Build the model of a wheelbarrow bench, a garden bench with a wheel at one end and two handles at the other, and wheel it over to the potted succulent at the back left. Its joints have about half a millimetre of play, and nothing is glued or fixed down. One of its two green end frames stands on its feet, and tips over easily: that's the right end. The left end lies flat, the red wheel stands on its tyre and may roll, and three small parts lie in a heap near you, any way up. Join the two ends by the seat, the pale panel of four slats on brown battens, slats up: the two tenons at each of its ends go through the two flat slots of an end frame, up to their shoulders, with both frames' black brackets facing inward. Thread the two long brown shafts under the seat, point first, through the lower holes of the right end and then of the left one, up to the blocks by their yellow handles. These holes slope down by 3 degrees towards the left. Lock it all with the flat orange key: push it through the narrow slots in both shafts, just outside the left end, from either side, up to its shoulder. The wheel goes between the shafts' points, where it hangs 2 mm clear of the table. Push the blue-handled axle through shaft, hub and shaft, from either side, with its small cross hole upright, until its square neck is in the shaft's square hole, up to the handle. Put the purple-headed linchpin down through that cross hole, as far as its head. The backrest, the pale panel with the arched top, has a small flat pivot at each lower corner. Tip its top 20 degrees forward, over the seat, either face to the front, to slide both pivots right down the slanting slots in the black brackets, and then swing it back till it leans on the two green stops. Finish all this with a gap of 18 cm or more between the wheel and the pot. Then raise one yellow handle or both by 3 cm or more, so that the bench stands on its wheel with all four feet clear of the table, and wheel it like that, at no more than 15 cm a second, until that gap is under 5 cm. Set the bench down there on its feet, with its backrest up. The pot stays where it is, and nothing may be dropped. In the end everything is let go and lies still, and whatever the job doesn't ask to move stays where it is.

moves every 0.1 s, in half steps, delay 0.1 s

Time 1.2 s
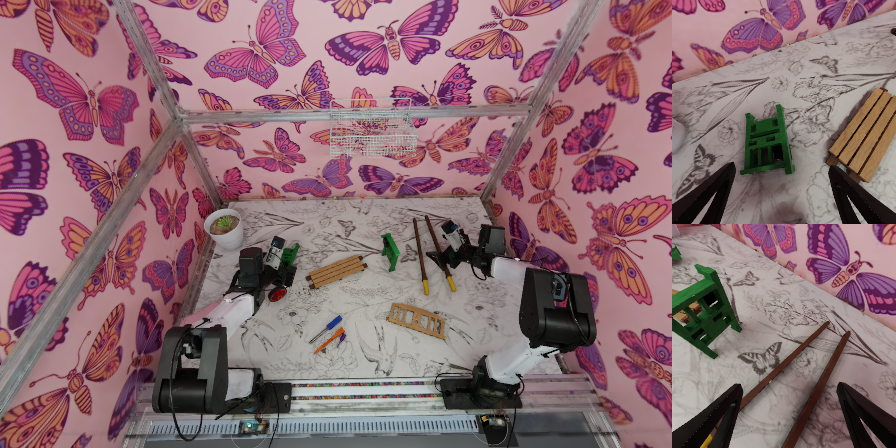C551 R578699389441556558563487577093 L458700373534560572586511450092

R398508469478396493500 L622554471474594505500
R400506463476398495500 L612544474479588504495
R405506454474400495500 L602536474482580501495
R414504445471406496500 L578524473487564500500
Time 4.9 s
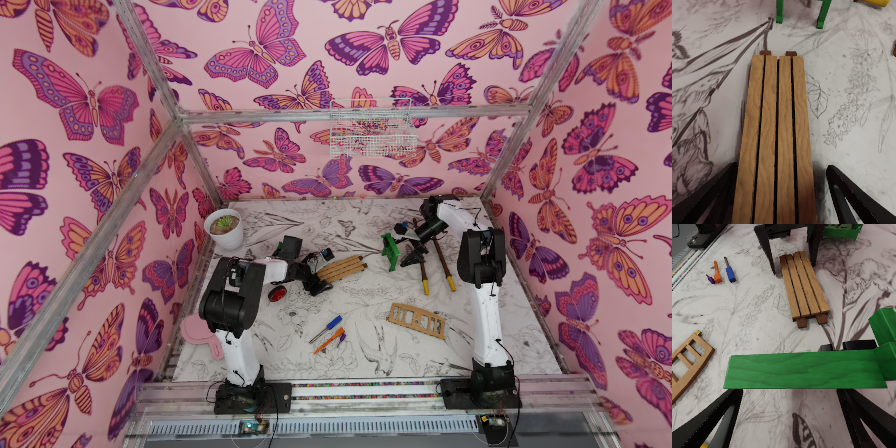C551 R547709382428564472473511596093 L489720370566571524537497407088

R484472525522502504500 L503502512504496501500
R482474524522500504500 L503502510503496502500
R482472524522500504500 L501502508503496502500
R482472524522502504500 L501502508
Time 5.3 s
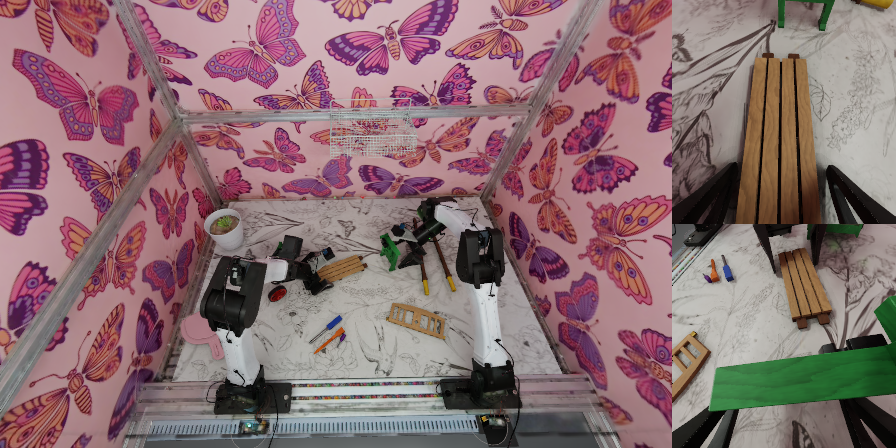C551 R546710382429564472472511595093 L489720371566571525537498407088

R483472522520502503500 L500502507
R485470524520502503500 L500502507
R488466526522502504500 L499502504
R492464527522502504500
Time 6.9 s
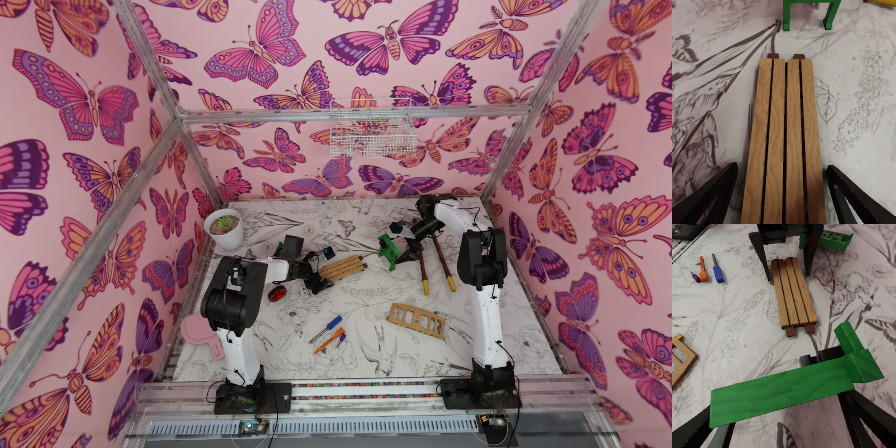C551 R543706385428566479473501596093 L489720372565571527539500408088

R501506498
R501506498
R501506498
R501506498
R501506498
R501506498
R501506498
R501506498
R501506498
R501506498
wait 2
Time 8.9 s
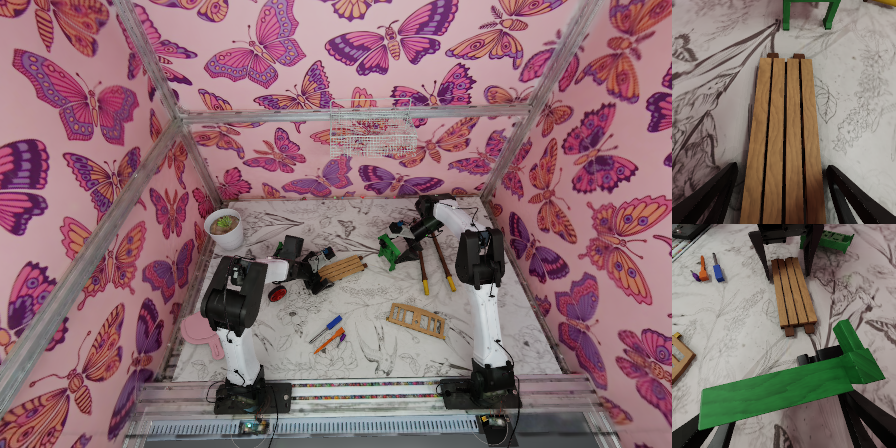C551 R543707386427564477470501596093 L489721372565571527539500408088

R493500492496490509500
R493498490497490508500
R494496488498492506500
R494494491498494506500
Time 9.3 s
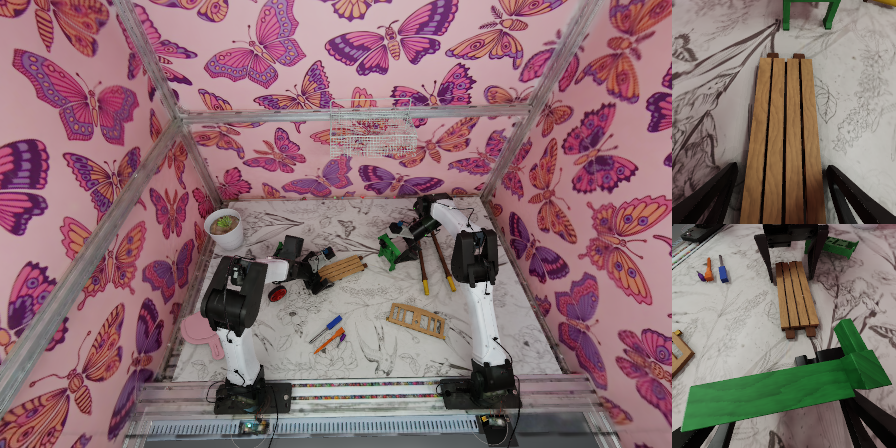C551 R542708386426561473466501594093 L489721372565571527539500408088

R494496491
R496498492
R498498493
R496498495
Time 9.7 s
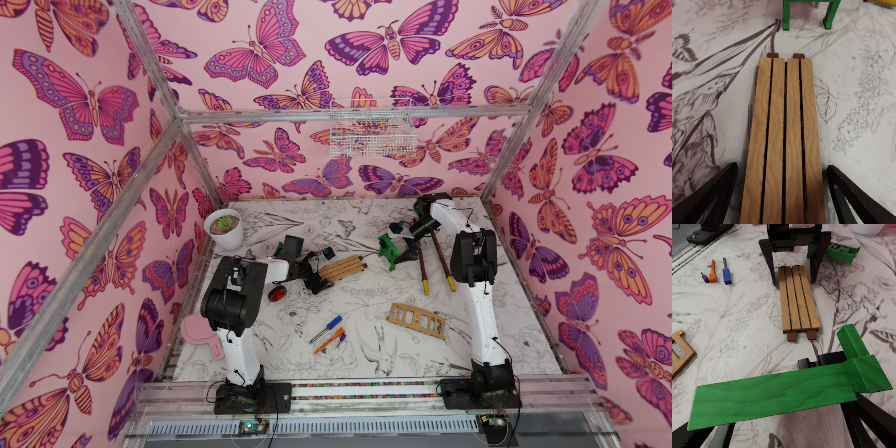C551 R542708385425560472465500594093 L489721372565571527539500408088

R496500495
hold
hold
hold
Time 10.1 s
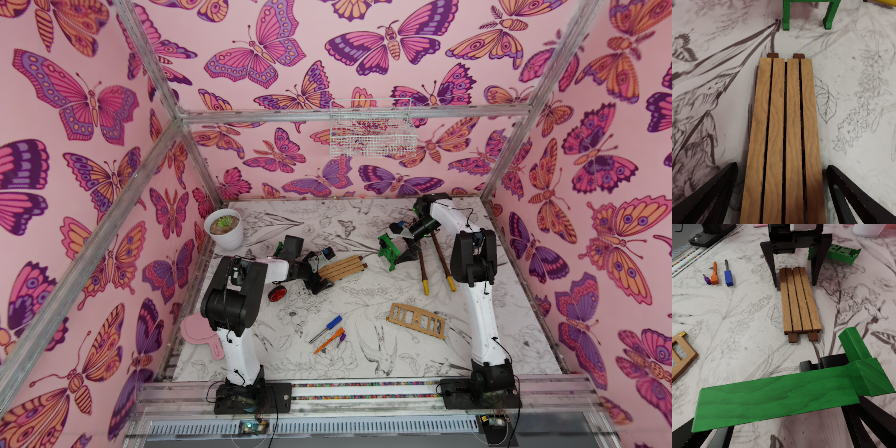C551 R541707385425560471465501594093 L489721372565571527539500408088

hold
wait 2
R500502500498500499460 L501500498500500500460
R500502500498500499460 L500500500500500500460
R500500500500500500460 L500500500500500500460
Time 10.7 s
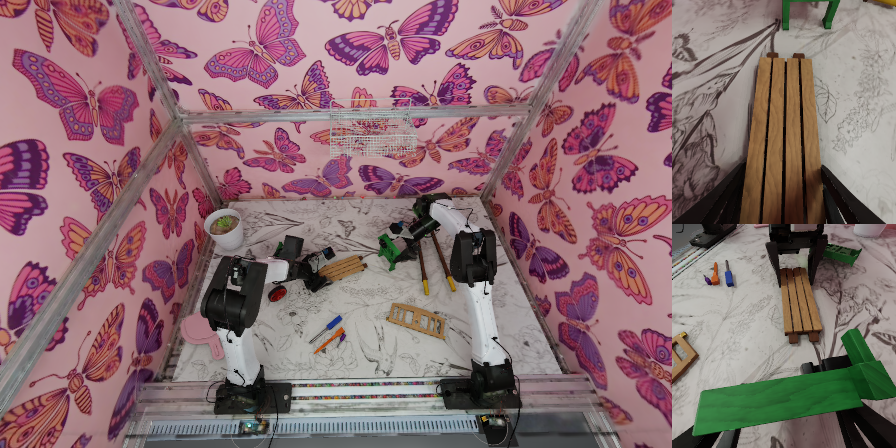C551 R541707385425560471464501593081 L490721372565571527539499408065

R502500501501500498460 L500500500500500500460
R502500501501500498460 L500500500500500500460
L500500500500500500460
hold
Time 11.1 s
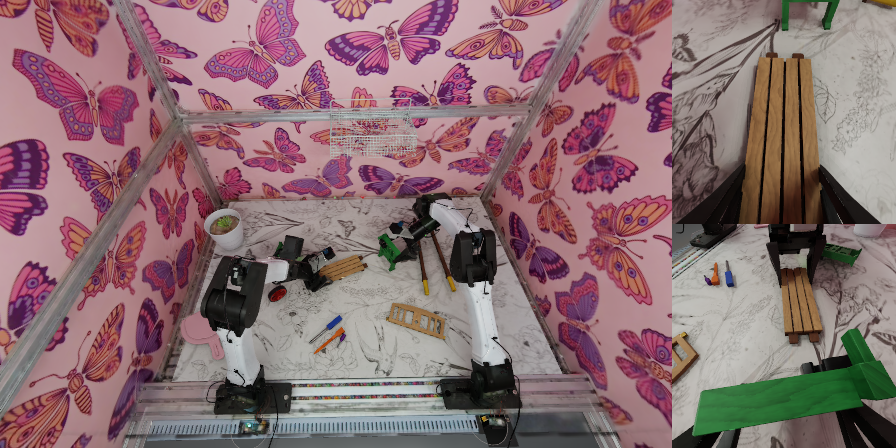C551 R541707385425560471464501593081 L490721372565571527539499408065

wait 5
R500498500500502500490 L499492502
R500496500 L499486502
R498494499498506499490 L496474505502502501490
R494490498498510499490 L492462507502504501490
R491490496500518497490 L490454513502510501490
R485488494500526497490 L490448517503516500490
R479488494500532497490 L489444524506520499490
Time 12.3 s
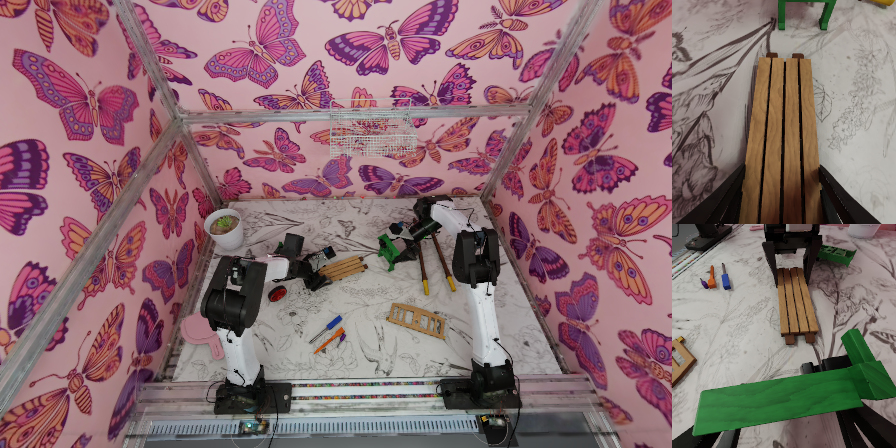C551 R540707383423559475470502595081 L489719372565573522535497406065

R474490501502536497490 L488448529507522498490
R474490508504538498490 L489460524505524496490
R473490512506540499490 L490470517502526497490
R474490515506540499490 L489474514500526497490
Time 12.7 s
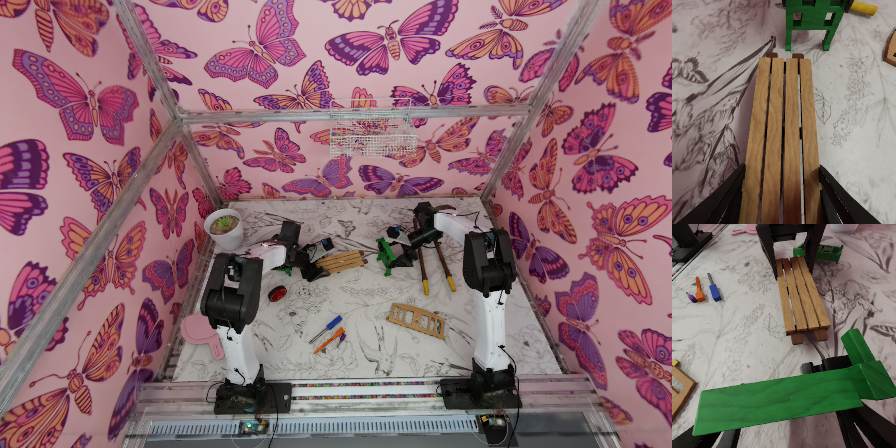C551 R537707380421560487486503599081 L488713376567572517526499403065

R474490518506540499490 L491468516500526497490
R474490518506542499490 L490466517502526497490
R475490516506542499490 L489466514501526496490
R475490516506542499490 L486468512501524496490
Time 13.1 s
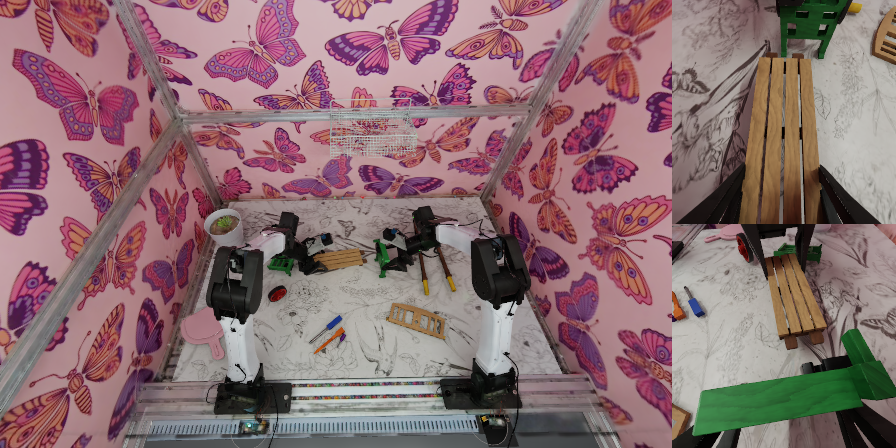C551 R534707379420560501503503600081 L487710380568573509514500401065

R477490518506542499490 L486468512500524497490
R481492518506538499490 L487466510498524496490
R485494516506534499490 L487466510498526496490
R491496516504526501490 L487466508499526494490
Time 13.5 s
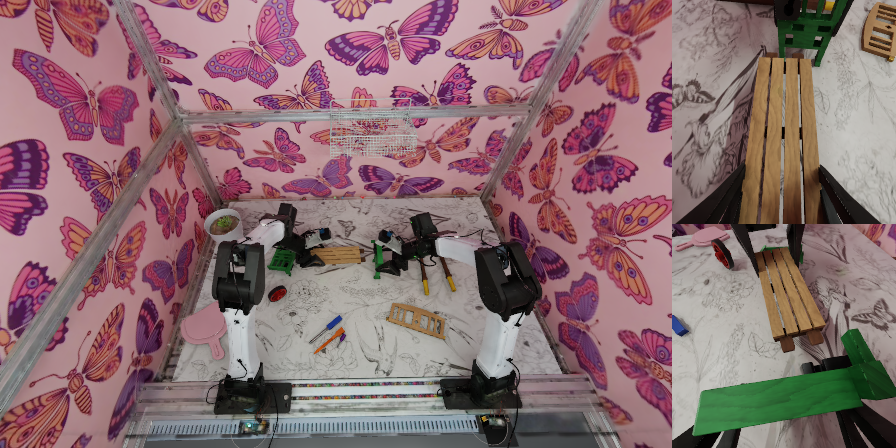C551 R530707378422561514519502598081 L486707384569573502503501400065

R495498516504518498490 L485468504496524495490
R501498516504514498490 L488474496496518495490
R503500512504510498490 L491476496496516495490
R504502511504508498490 L491476496495514494490
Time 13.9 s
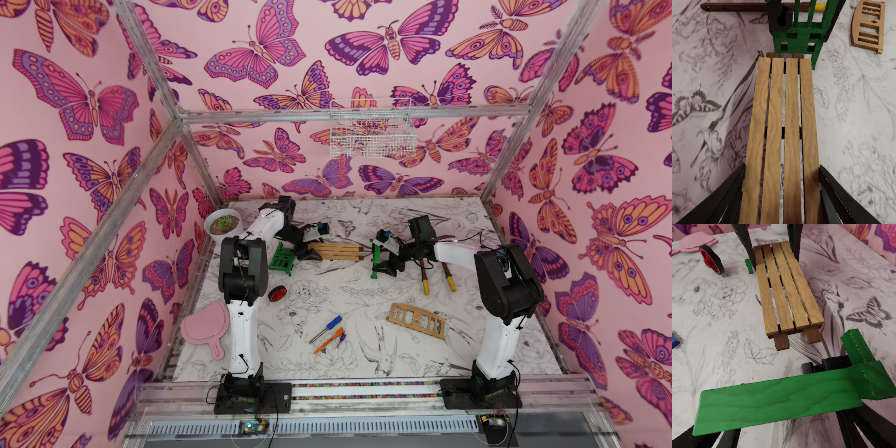C551 R529707379422560517524503597081 L485705386568573495492501400065

R504502511504508498490 L492474501496512495490
R506500509505506496490 L490476500496510495490
R506502509505506496490 L491478496496508495490
R506502509505506496490 L492482494496506495490
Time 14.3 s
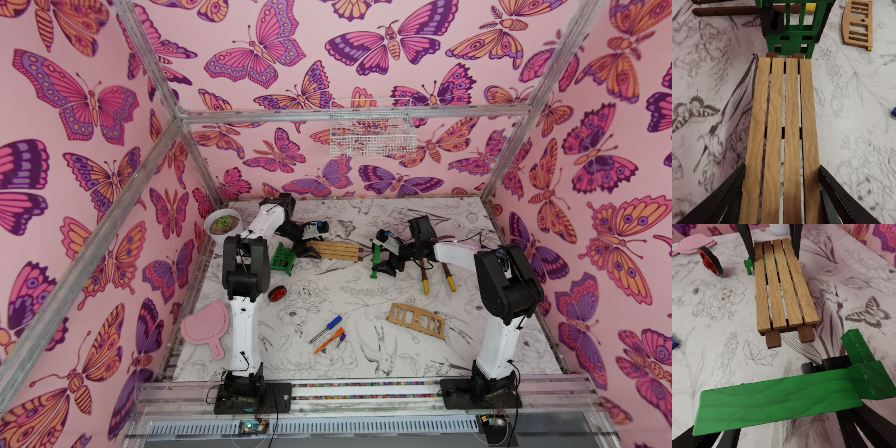C551 R529707379422560518524503597081 L484703387568573491486501401065

R506502509505506496490 L494484495496502495490
R504500508504506498514 L494486495496500495490
R505500506504504498512 L493484500496500495490
R505500506502504497511 L494486501
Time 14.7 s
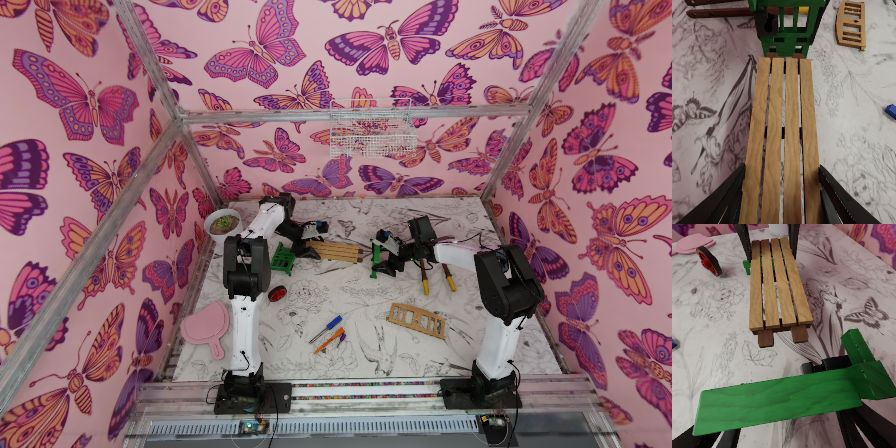C551 R530709379424562520527502596091 L484703386568572489485499401065

R500488507 L497490500
R497482508504498505500 L500496497
R495482506505496506500
R494482505505496506500
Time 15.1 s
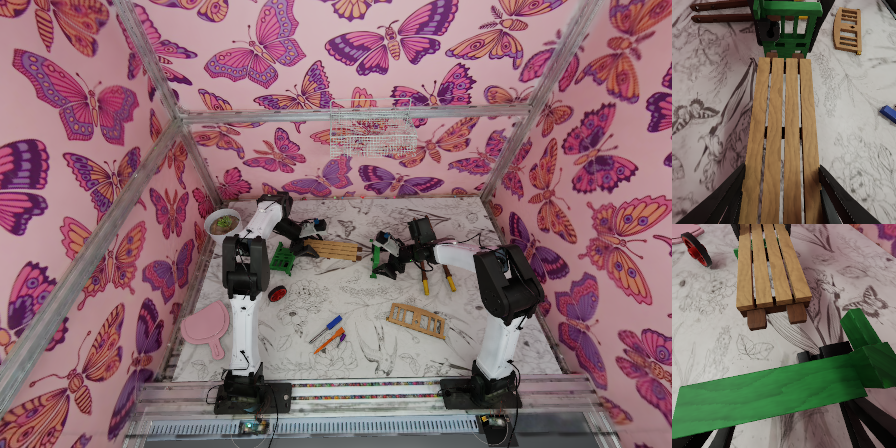C551 R531710379425563521528502596091 L483701386570571489485499401065

R494482505504496505500
R494482505504498505500
R496486505504498505500
R500492503
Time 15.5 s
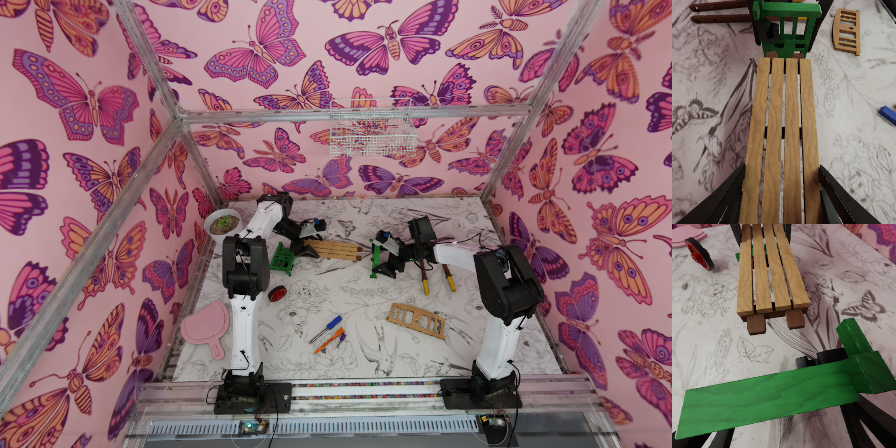C551 R530708379424561521527501596091 L483701386570571489485499401065

R504494505503496502500
R503496502503494502500
R503496502503490502500
R506502499500486503500
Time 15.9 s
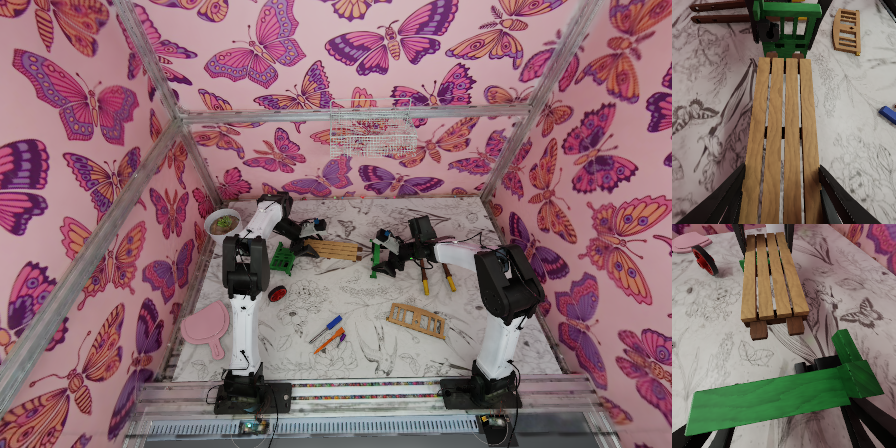C551 R529706380422559520525500597091 L483701386570571489485499401065

R505508496498484503500
R505516494494484501500
R504528488492484501500
R505534484490486500500
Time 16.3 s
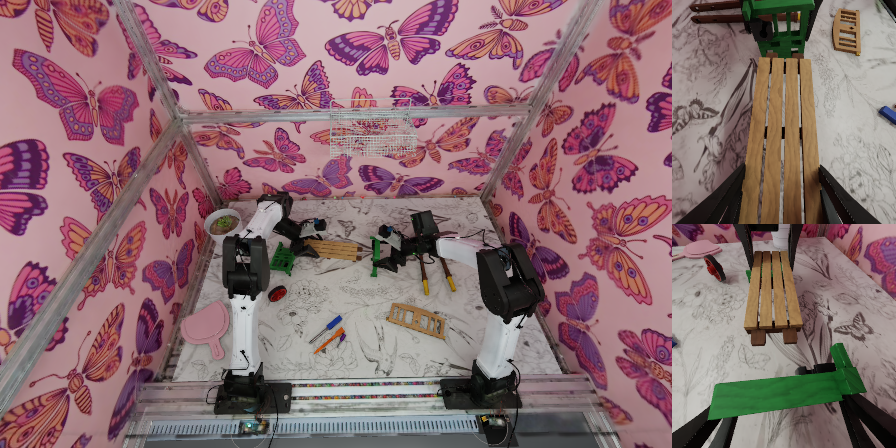C551 R529703382419556517518497598091 L483701386570571489485499401065

R505532484488490499500
R505530486490494497500
R503528490492496497500
R504528491492498497500
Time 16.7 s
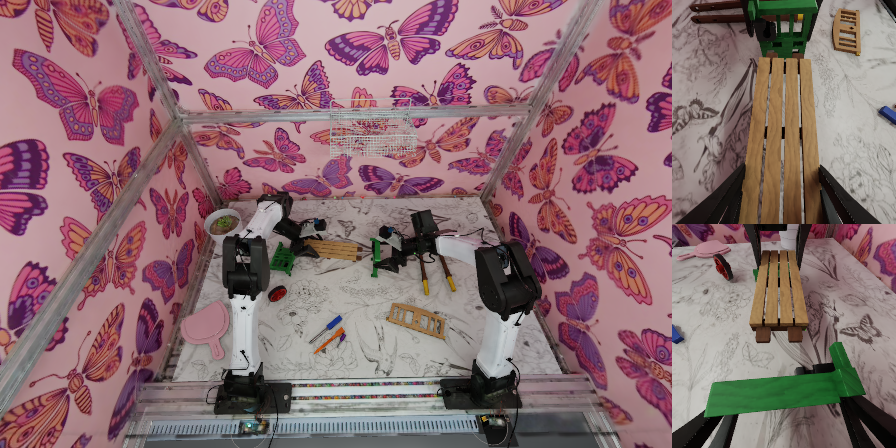C551 R530704381418555514515498599091 L483701386570571489485499401065

R504528491491498496500
R503526492492498497500
R504516495494500498500
R502506497
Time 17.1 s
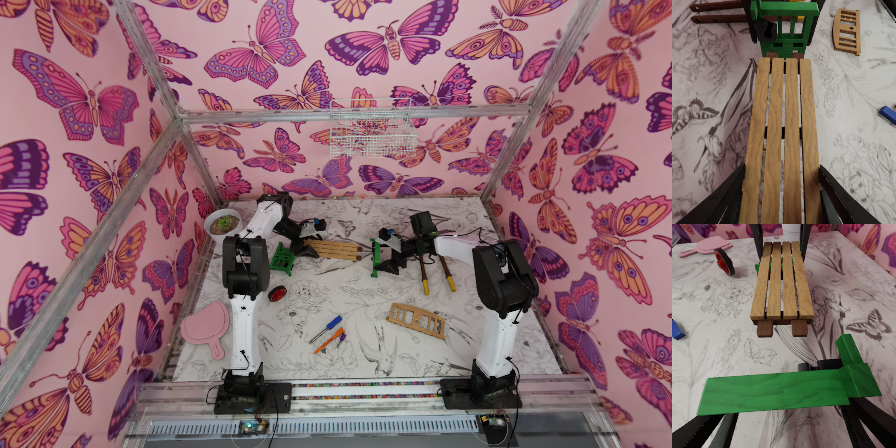C551 R530707380418557511514501599091 L483701386570571489485499401065

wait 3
R500500497500498500500
hold
R500500497499494502500
R497498498500492503500
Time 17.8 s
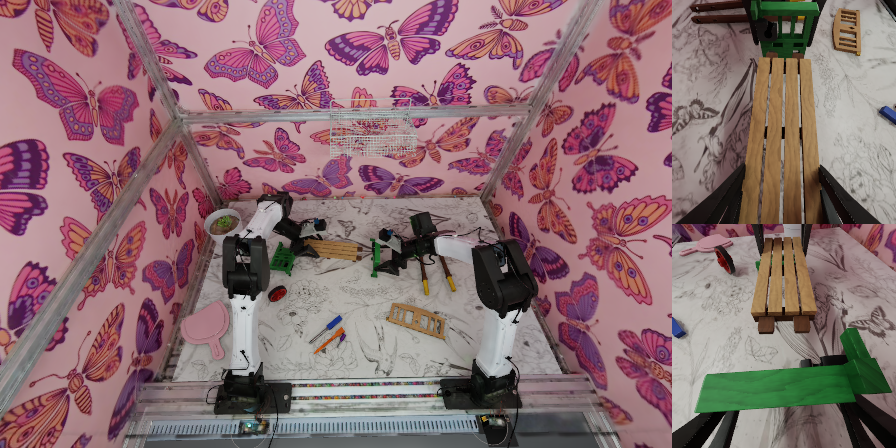C551 R530707380418557510513501599091 L483701386570571489485499401065

R498498499500492503500
R497502498500492503500
R498504496499494502500
R498504499
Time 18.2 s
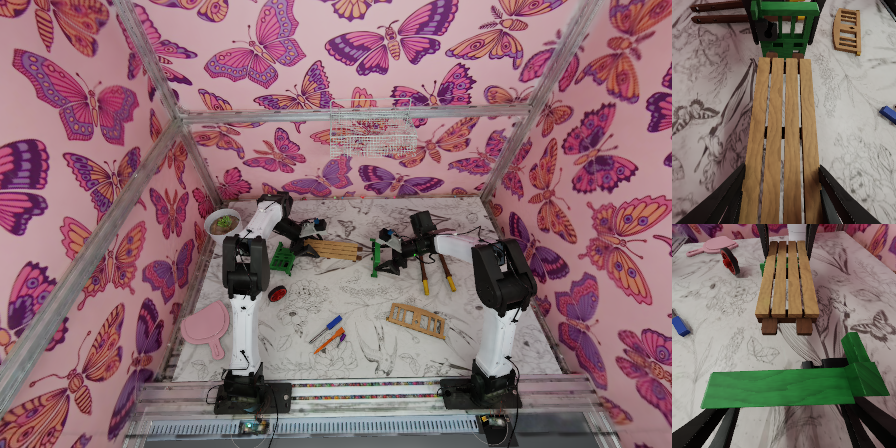C551 R530707379417556507510501600091 L483701386570571489485499401065

hold
hold
R500502500500498500460
R500502500500500500460
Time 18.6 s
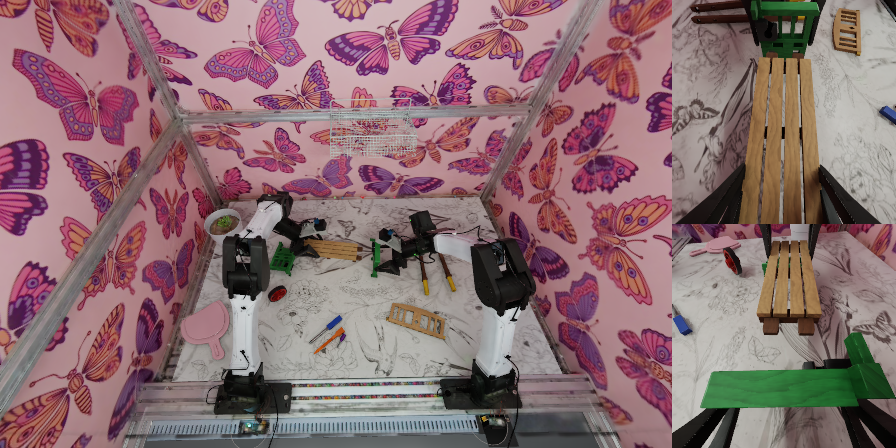C551 R530707379417556506509501600080 L483701386570571489485499401065

R500500500500500500460
R500500500500500500460
R500500500500500500460
hold
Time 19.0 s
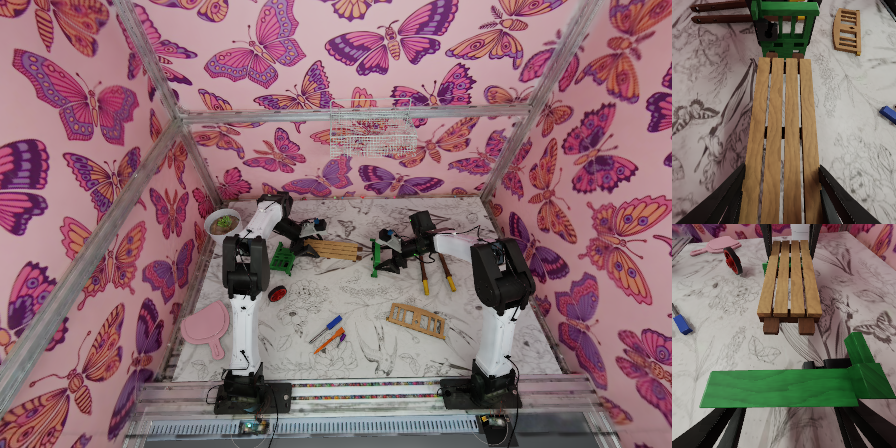C551 R530707379417556506508501600080 L483701386570571489485499401065

hold
L507500498
L511500496
L515500496
L520500493
R500498500 L528500489
R500496500 L530500487
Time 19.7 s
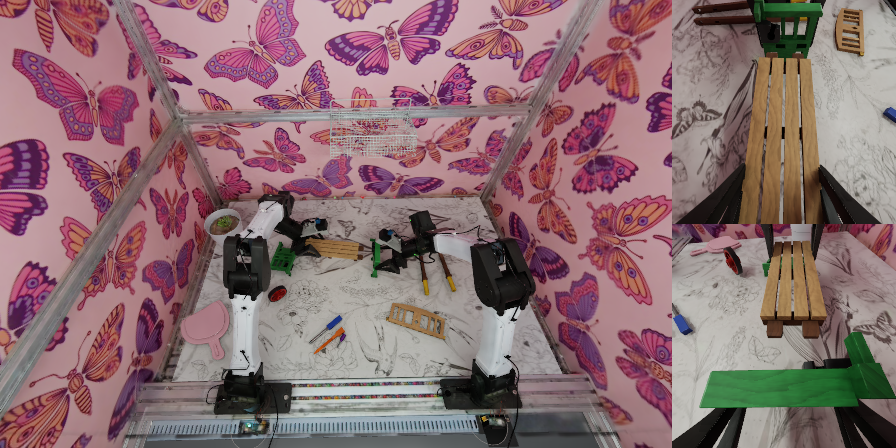C551 R530707379417556506508501600080 L485701387570571490485500401065

R500496500 L522500487
R499490502500502500490 L518496489
R500486503500504500490 L517494490
R500484503 L514492491
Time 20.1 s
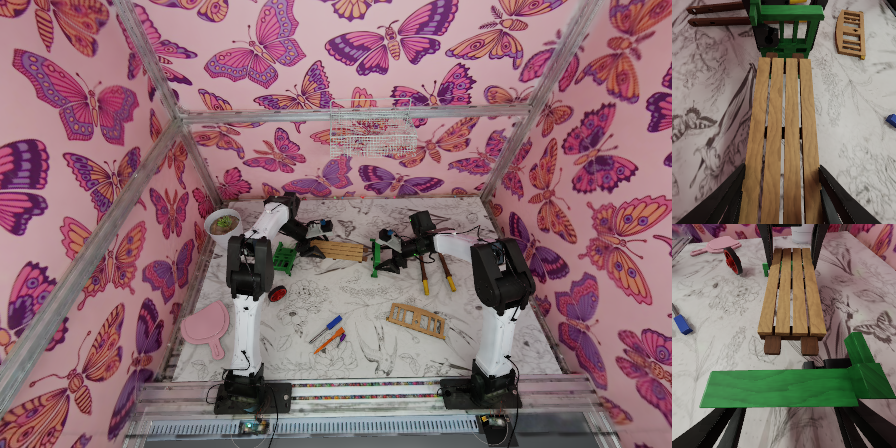C551 R530707379417556506508501600080 L489703386570571489485499401065

R502478504500506500490 L514490491
R504472505500510500490 L512488491
R504472505500510500490 L507488490
R504472505500510500490 L504488491
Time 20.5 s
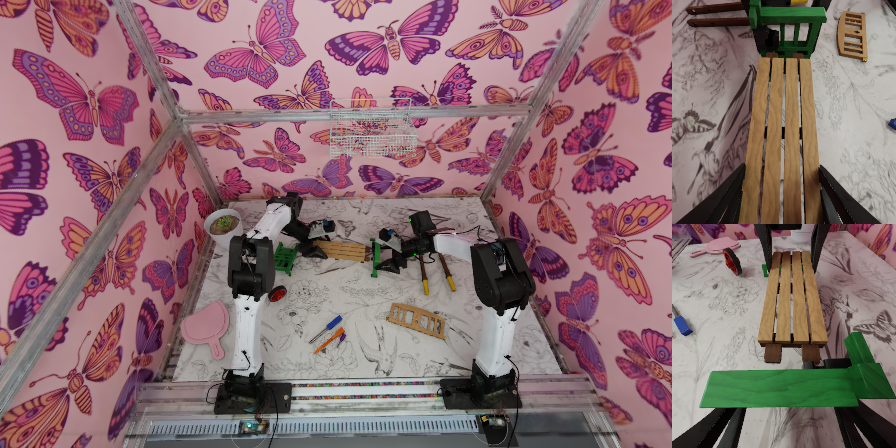C551 R530707379417556506510503599080 L490703386570571489485499401065

R504470505503508500490 L504488491
R504472505504508498490 L503488490
R504472505506506499490 L503488490
R504472505506506499490 L503486492
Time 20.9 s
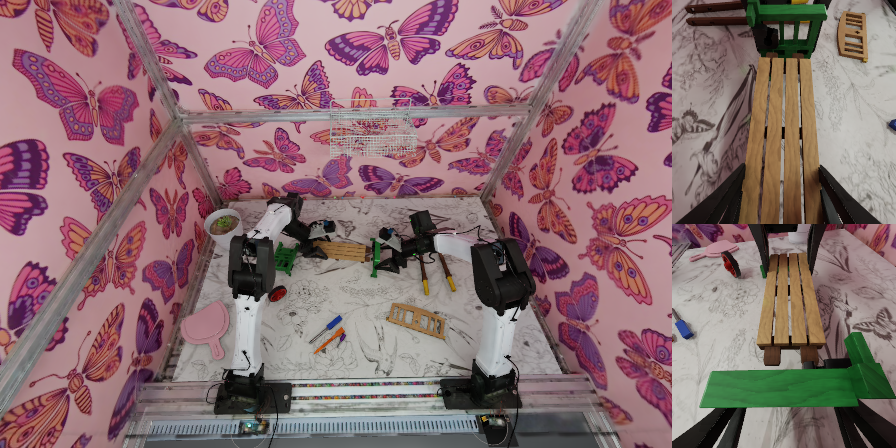C551 R530707380417556507511505599080 L490704385569571488486497401065

R504472505506506499490 L502480497
R505476504506504499490 L500480500
R503486502 L500488500
hold
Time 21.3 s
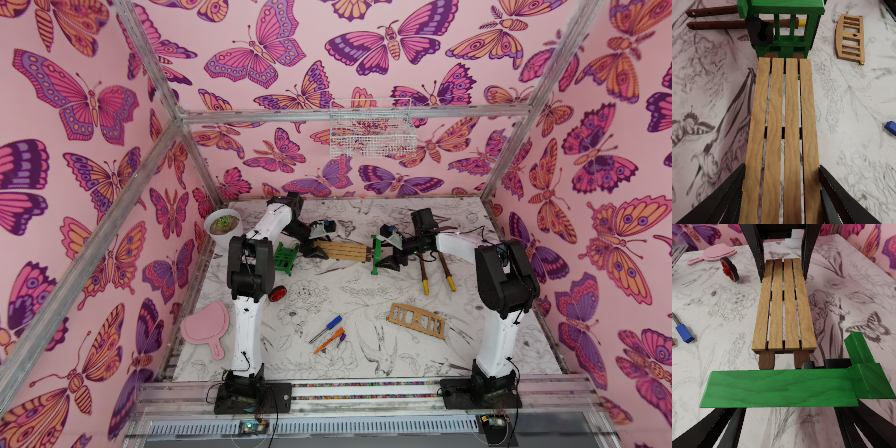C551 R530702380417555510513502599080 L491701385570571490485500401065

R501506498 L498506499
R500506500 L498508499
L500506500
L500506500
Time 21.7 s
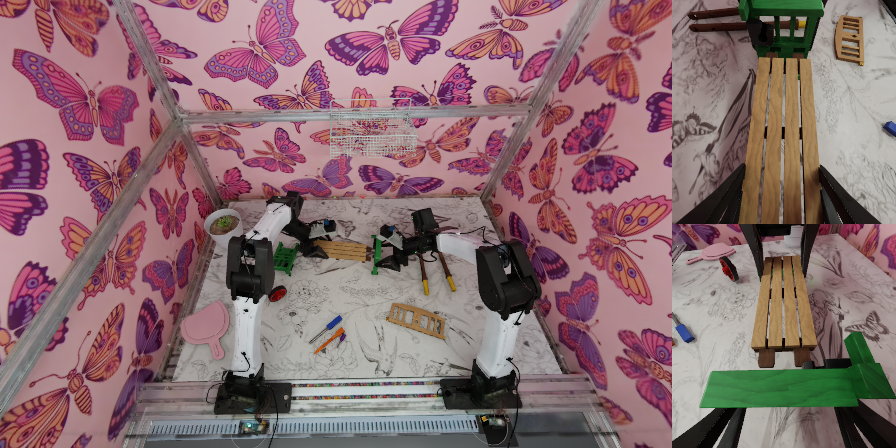C551 R530703380418556510514503599080 L491701385570571489485499401065

L499504502
L500506500
L500504500
L499504502
L500504500
L500504500
L500504500
L500504500
L500504500
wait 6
L503504500
L506502499
L510502497
L512502497
L511502498497502500490
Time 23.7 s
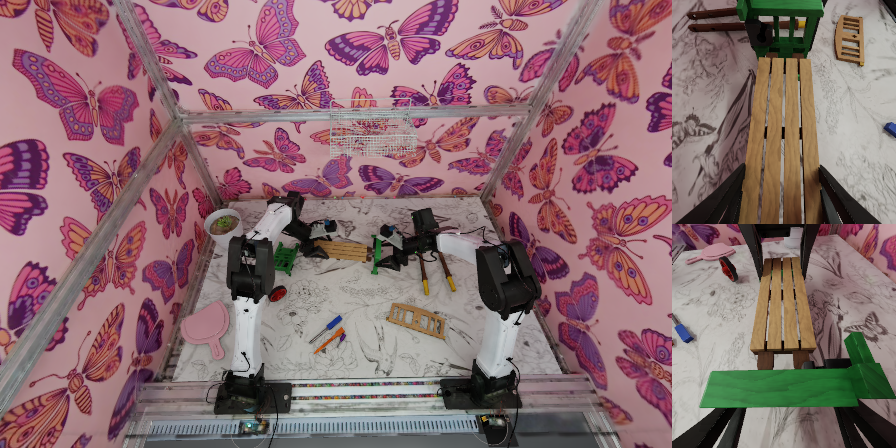C551 R530703380418556510514502599080 L492701385570571489485500401065

L507502498
L504502498
hold
L503496500
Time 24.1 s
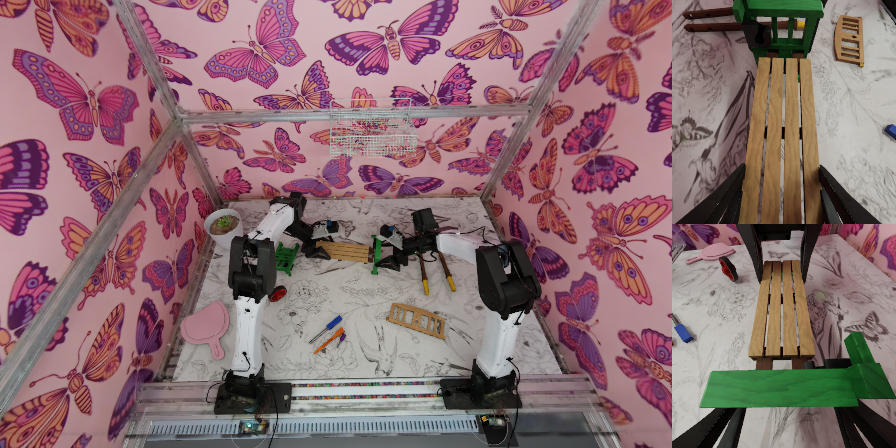C551 R530703380418556510514502599080 L493702385569571488485499401065

L503496500
L506496499
L507498500
L508498499
L508500499
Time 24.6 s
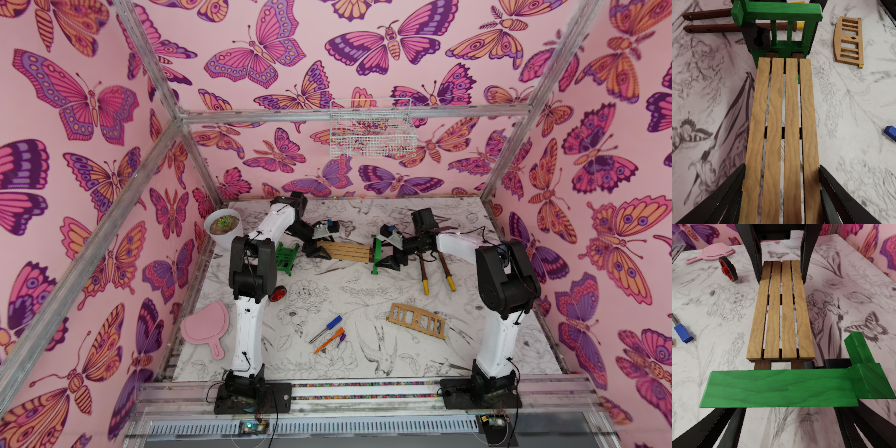C551 R530703380418556510514502599080 L494701384569571488484498401065

L510500500
L510500500
L509498502
L507498500
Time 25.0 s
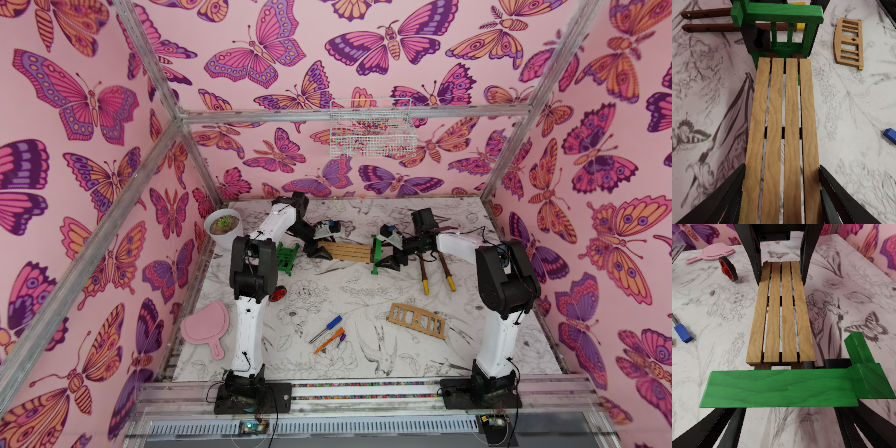C551 R530703380418556510514502599080 L494702384569571488485497401065

L504498501
L504498501
L504498501
L504498501
L504498501
hold
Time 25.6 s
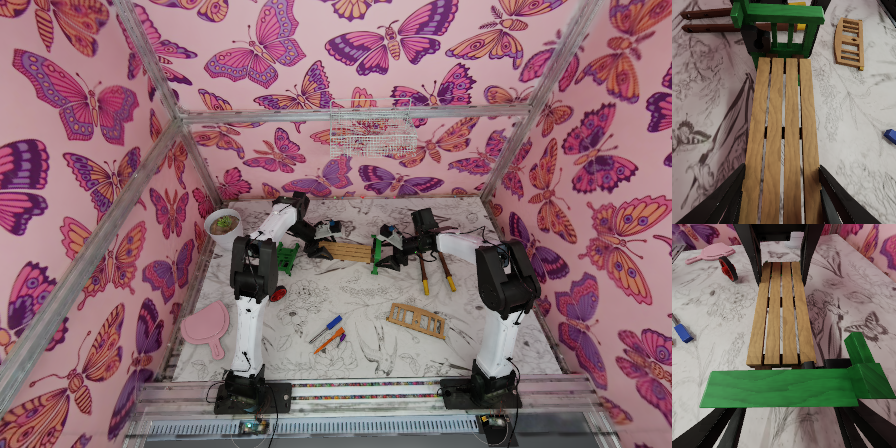C551 R530703380418556510514502599080 L495702384569571488485498401065

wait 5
L503500500
L508500499
L512500497
L517500498
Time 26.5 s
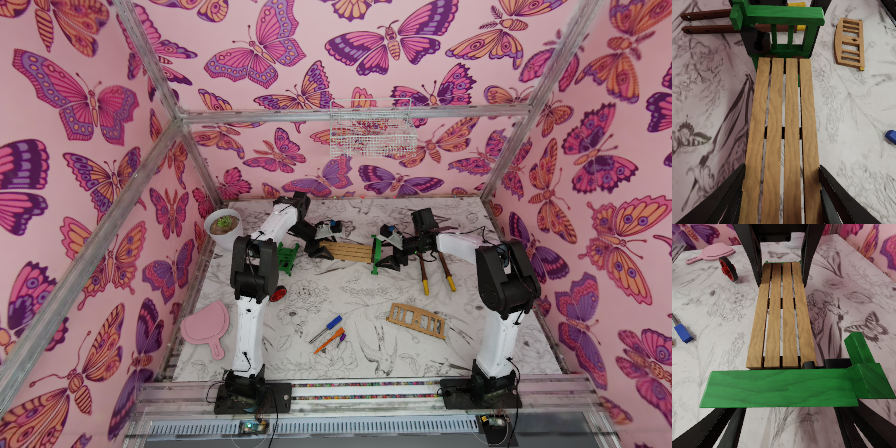C551 R530703380418556510514502599080 L496702384569571488484498401065

L517500498
L512500497
L510500497
L504500498
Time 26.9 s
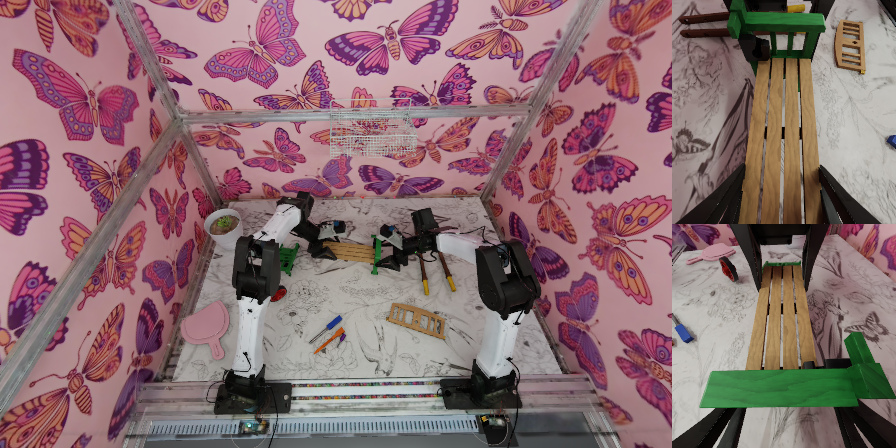C551 R530703380418556510514502599080 L498702384569571488484498401065

hold
hold
hold
L501500498498498499523
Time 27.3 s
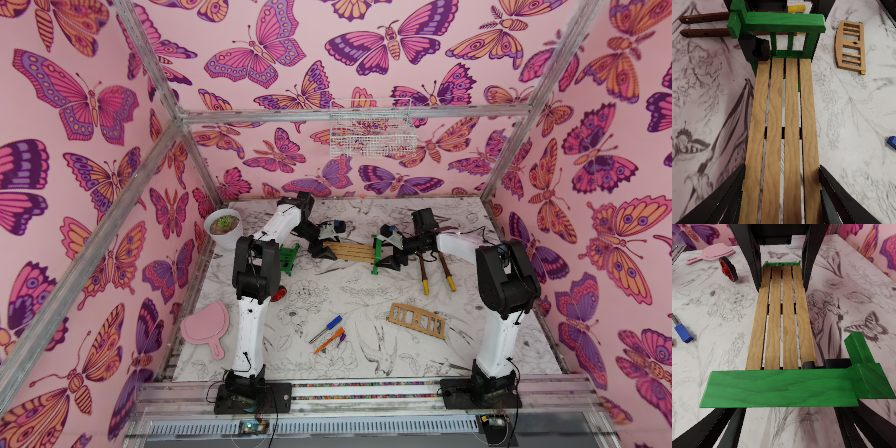C551 R530703380418556510514502599080 L498702384569571488484498401065

L501502498500498500523
L501502498500498500520
hold
L497494500
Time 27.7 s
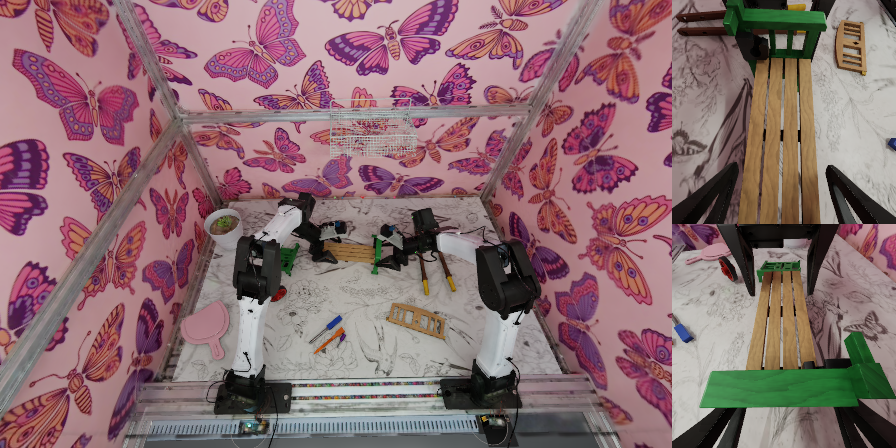C551 R531703380418556510514502599080 L499703383569571487485497401087

L496492502
L497492500
L497492500
L489486502
L481478506
L471462506
